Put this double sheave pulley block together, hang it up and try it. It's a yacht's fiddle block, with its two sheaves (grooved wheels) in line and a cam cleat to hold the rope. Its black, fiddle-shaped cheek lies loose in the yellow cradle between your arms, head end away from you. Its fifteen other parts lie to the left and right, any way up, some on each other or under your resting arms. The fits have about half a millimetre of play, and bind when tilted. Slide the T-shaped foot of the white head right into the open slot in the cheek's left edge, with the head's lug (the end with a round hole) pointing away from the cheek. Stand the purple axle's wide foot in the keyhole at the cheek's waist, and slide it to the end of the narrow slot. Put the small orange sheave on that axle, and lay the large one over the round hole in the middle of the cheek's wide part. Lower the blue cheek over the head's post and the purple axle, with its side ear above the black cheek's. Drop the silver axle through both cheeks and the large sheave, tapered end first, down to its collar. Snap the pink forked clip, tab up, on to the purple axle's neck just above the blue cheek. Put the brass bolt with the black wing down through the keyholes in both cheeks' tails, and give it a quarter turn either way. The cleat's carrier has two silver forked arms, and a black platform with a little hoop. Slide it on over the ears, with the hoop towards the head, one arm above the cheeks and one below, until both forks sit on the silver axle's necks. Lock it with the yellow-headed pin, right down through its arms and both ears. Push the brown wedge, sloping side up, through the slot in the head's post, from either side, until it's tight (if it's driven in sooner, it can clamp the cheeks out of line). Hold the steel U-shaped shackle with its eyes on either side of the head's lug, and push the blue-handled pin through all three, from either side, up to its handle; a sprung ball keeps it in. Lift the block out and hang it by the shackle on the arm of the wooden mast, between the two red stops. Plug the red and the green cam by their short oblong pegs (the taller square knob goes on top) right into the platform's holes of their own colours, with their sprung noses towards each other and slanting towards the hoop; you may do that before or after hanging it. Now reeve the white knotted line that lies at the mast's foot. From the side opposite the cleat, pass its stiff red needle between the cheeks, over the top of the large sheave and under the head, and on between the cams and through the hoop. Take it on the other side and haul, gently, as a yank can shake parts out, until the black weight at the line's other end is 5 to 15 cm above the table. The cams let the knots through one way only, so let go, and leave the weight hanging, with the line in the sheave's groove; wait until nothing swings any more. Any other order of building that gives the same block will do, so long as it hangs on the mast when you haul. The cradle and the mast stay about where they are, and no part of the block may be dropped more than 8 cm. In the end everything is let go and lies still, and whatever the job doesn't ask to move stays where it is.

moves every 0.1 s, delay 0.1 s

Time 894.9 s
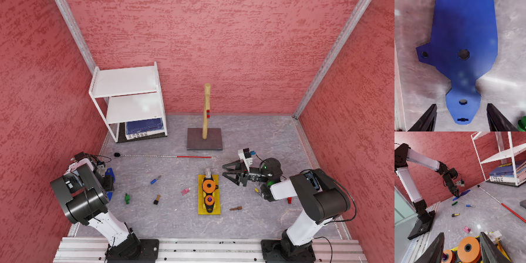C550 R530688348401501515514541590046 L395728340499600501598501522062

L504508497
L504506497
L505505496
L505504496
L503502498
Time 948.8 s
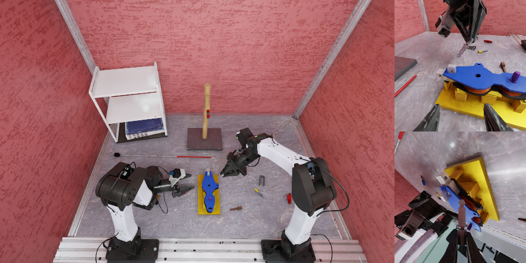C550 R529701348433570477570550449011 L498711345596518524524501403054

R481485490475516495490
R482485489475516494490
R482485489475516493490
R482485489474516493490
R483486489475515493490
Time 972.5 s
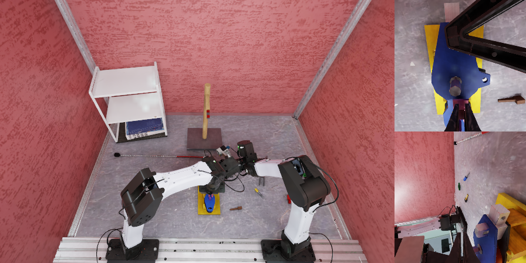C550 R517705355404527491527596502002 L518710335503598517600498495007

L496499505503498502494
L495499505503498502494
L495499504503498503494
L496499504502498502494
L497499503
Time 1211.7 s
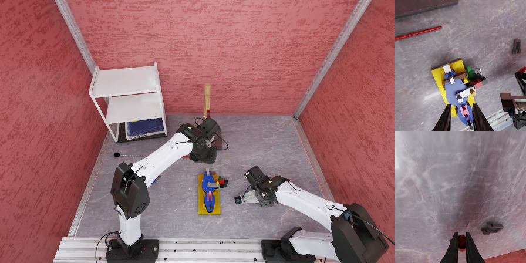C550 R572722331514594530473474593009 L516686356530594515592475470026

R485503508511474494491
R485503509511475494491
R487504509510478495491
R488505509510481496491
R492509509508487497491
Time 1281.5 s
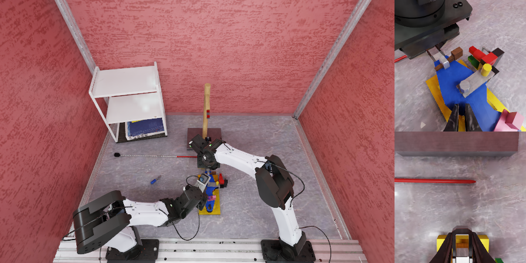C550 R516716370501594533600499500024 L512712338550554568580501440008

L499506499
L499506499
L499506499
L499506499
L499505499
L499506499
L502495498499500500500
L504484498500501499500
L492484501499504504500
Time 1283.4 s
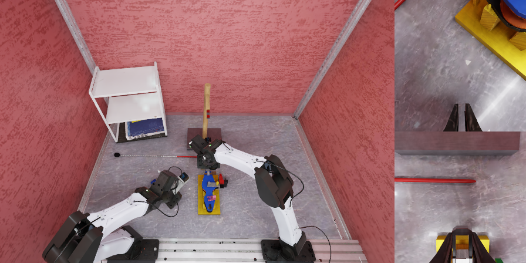C550 R516717370502595533600498500024 L478722335536586538567505426008

L486475524511513488521
L484475526513512486521
L484476528515511486512
L482477530519509485500
L479480532522508484500
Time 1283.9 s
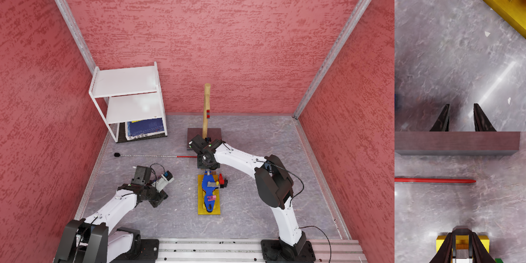C550 R516717370502595533600498500024 L465723335543585529566492426029

L477481533524507485500
L475480536528506486500
L475478538532505488500
L475478538533504491500
L480477539533505495500
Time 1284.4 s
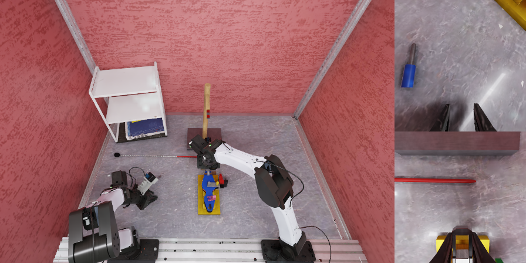C550 R516717370502595533600499500024 L452727335559573536569479430029

L481476539533505499500
L481478538532504501500
L479479536530502502500
L480480535528502503500
L480480534527502504500
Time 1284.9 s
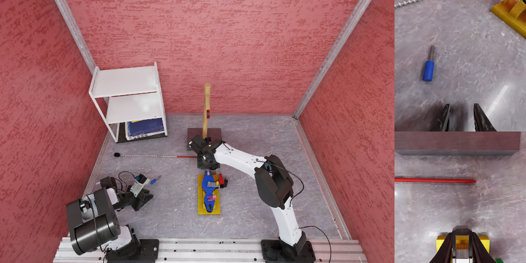C550 R516717370501595533600499500024 L448726337564562545568481430029

L481481533526502505500
L480482532526502505500
L479482532525502506500
L481483531524502507500
L483482530523502508500
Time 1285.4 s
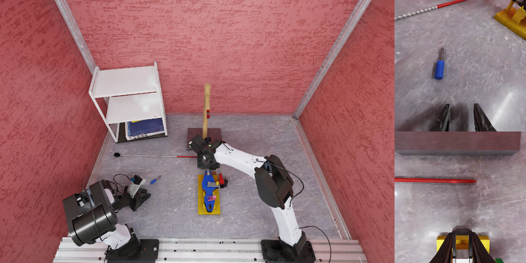C550 R516717370501595533600499500024 L445727339565557550569483430029

L484481530522502508500
L485482529520502508500
L486483528519502508500
L486483528519502508500
L486484526517502508500
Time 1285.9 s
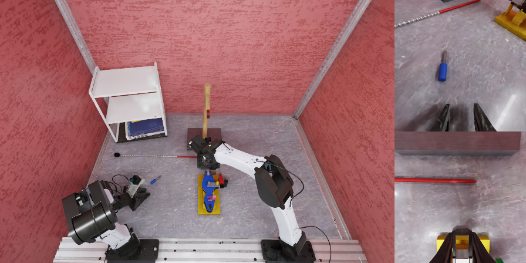C550 R516717370501595533600499500024 L445726340565554553569486429029

L487487524515501508500
L489490519512501507500
L492494513509500506500
L494495509506500505500
L495497506504500504500
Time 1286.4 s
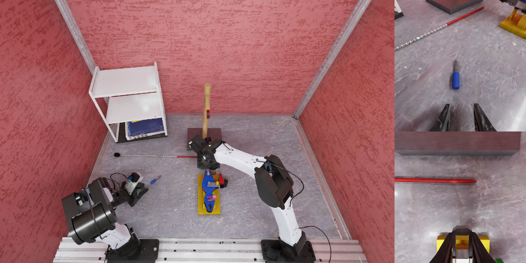C550 R516717370501595533600499500024 L442723345564551558568497427029

L497498504502500502500
L498499502
hold
hold
hold
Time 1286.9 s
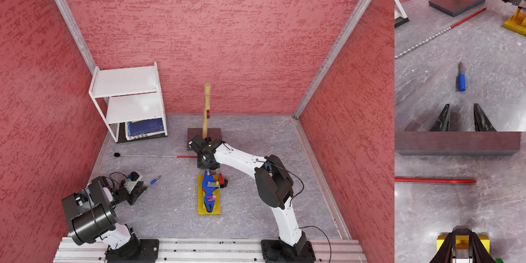C550 R516717370501595533600499500024 L441722346563550559568501427029

L507506504
L513509507
L514511507
L510515506497497499500
L506516507497495500500
L504514505497496500500
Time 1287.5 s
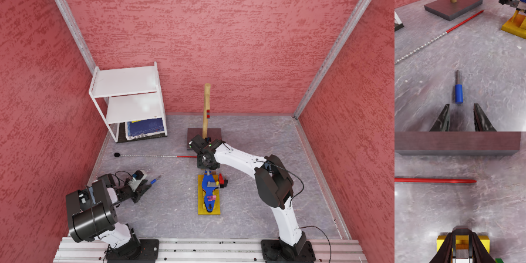C550 R516717370501595533600499500024 L446723349564549559567502425029

L503512504497496500500
L502511505497496500500
L503512503497497500500
L504513502496497500500
L504513502497497501500
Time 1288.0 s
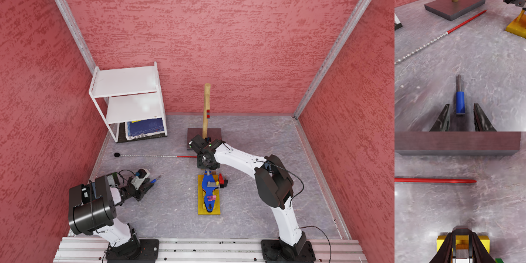C550 R516717370501595533600499500024 L448725352564548560567503426029

L505513502497497501500
L502512500497497501500
L500510499497497500500
L498509498497497500500
L499509497496497500500
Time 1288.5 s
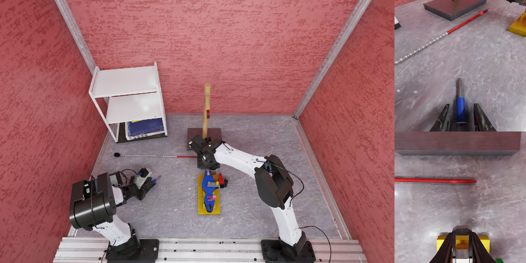C550 R516717370501595533600499500024 L449726354563548560568503426029

L499509496496497500500
L499509496496498501500
L500508496497498501500
L500506497
L500504498
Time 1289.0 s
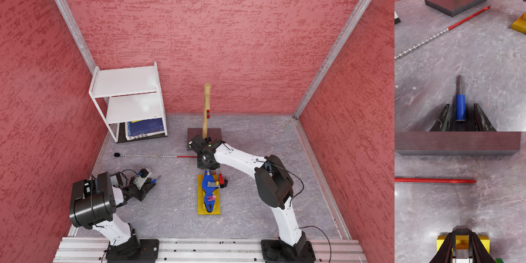C550 R516717370501595533600499500024 L449728353562550560569501428029

hold
hold
hold
L501499500500501500477
L501499500500501499477
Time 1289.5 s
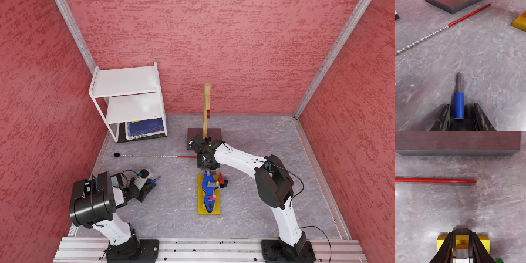C550 R516717370501595533600499500024 L449728352561551560570501428023

L501499500500501499489
hold
hold
hold
hold
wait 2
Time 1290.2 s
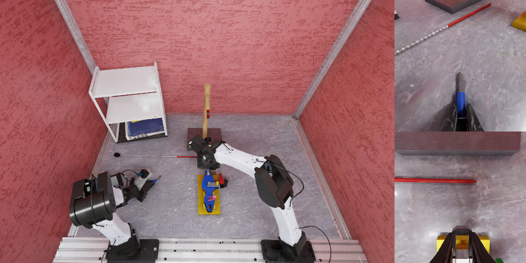C550 R516717370501595533600499500024 L449728352562551560569501428011

hold
hold
hold
hold
L500485501
L500471501
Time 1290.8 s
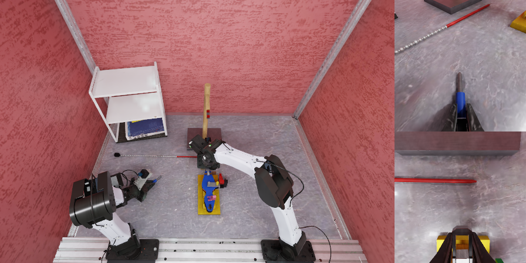C550 R516717370501595533600499500024 L449728352563551559569499428011

L508463503505505503490
L517464503508510505490
L528482500508515505490
L531493499509517506490
L531496502512517507490
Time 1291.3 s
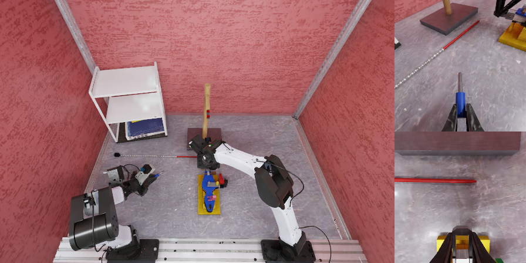C550 R516717370501595533600499500024 L456717354568548555558511419011

L529495507515517508490
L529493511519517508490
L528491514521517508490
L529490515522517507490
L529489516523517506490
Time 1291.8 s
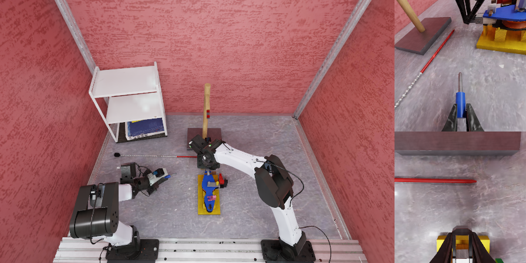C550 R516717370501595533600499500024 L468718354576546545537525411011

L531488516524517505490
L532488515524517505490
L533488514525517504490
L532488514525516504490
L530489513524515503490
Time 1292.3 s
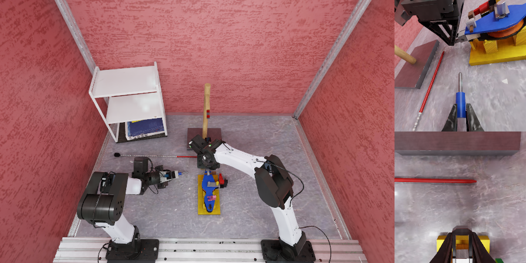C550 R516717370501595533600499500024 L481716357584541536514548413011

L529488513523513502490
L519490511518508501490
L517493509514506500490
L515495508512505500490
L517496508511504500490
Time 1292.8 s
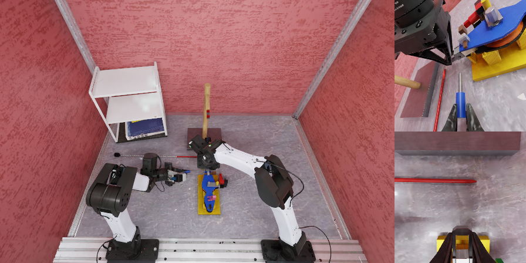C550 R516717370501595533600499500024 L491716360589536529499564423011

L512495507509503500490
L509496506507500500490
L507498507505499500490
L508500506504498500490
L508502507503497500490
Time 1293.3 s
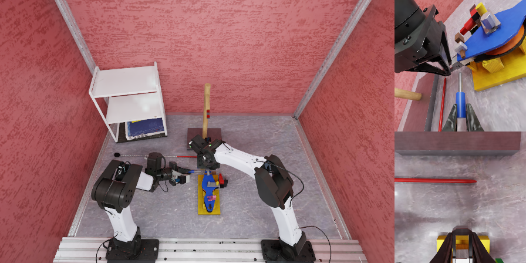C550 R516717370501595533600499500024 L496716360590534527496568427011

L507501508503497500490
L507501508503496500490
L504500509503496500490
L502498509502496500490
L499497509502496500490
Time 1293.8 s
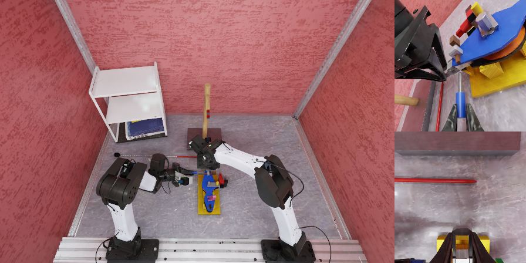C550 R516717370501595533600499500024 L499718359590534526495569428011

L499497508502496500490
L499497508502496500490
L499497507502496500490
L499498506501496500490
L499499504
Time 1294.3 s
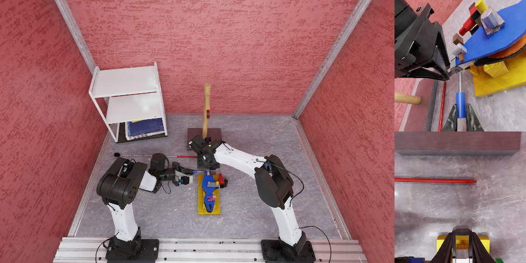C550 R516717370501595533600499500024 L498717361590533529497570429011

hold
hold
L500501498
L500501498
L500501498
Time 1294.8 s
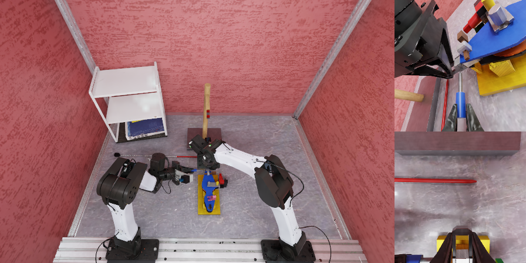C550 R516717370501595533600499500024 L498717362589533530498571429011

L500502498
L500501498
L500501498
L500501498
L500501498
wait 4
R502501501
R504502502
R504502502
R503502501
R502502500
R502502500
R503502500
R503502500
R502502500
R502501499
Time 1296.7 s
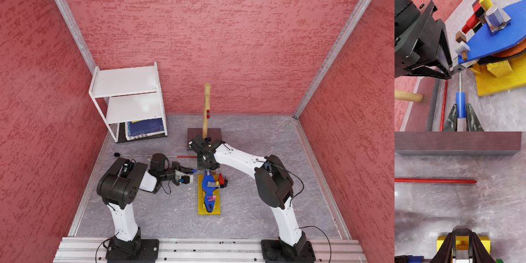C550 R516717370501594533600499500024 L498717361589533530498570429011

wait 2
R502499499
R502498499
R502498499
R502499499
R502499499
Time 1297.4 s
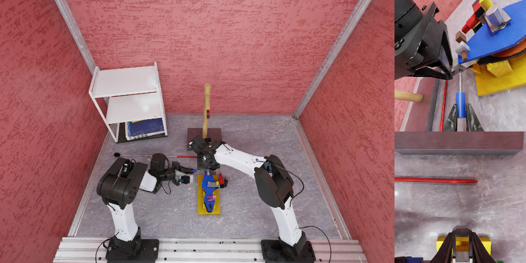C550 R516717370500594533600500500024 L498717361589533530498570429011

hold
hold
hold
R501499499
R501498499
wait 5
R499498501
R499498501
R499498501
hold
